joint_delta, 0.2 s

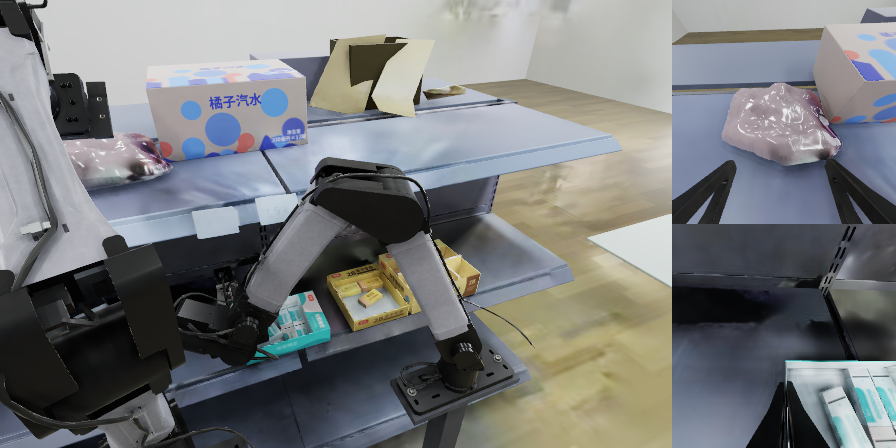R joints 71 116 62 -12 54 58, 255 99 31, 83 -5 -56, -2 -100 6, 4. L joints 17 65 102 -69 16 11, 271 268 433, 85 0 -52, -2 -100 -2, 92. Camera -312 118 583, 79 -32 -52, -37 -93 0

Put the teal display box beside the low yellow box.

R500486513464497503498
